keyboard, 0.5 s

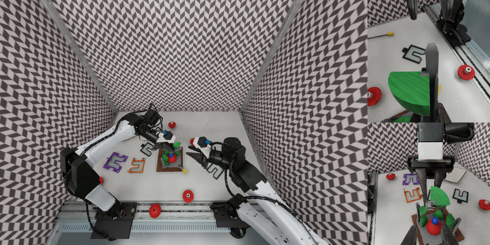R 23 498 245, -90 23 36, 37 -3 93, 25. L -59 552 282, 78 54 -30, -38 3 -92, 14. Camera 799, -1 77 63, 100 1 0

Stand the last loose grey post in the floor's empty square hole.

R> r1 L> r1 x14
